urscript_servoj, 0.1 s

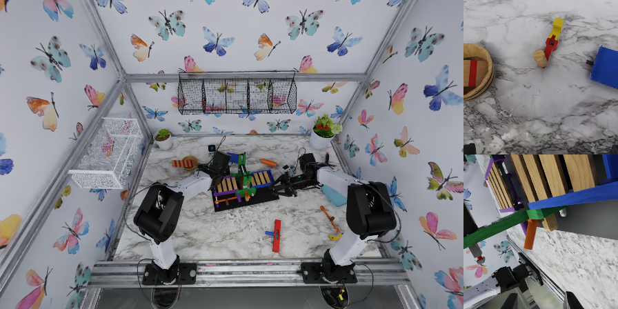R joints 7 101 63 -41 -58 28, 306 -119 114, -1 86 -51, -26 -49 -83, 34. L joints -30 103 66 -12 -30 -28, 434 154 110, 74 15 -65, 17 -98 -3, 94. Camera -117 68 881, 63 0 -78, -1 -100 0
servoj([0.1245, 1.7636, 1.0927, -0.7170, -1.0141, 0.4867]) # right
rq_move(163) # right
servoj([-0.5278, 1.7933, 1.1505, -0.2163, -0.5175, -0.4925]) # left
rq_move(3) # left

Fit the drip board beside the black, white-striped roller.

rq_move(162) # right
servoj([-0.4607, 1.8783, 1.3154, -0.2514, -0.2844, -0.3333]) # left
rq_move(1) # left
